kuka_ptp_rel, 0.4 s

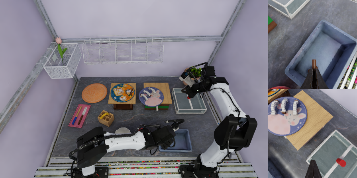R joints -6 98 93 -57 -29 -43, 418 -265 225, 45 44 -78, 70 -72 0, 0. L joints -73 103 68 -14 -11 -12, 168 -142 114, 37 -57 -74, -84 -55 0, 7. Camera -113 52 887, 64 0 -77, -2 -100 -1

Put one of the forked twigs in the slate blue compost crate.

L: PTP_REL {A1 0.17, A2 -0.14, A3 -0.29, A4 0.41, A5 0.36, A6 0.08}
L: GRIP(0.0)
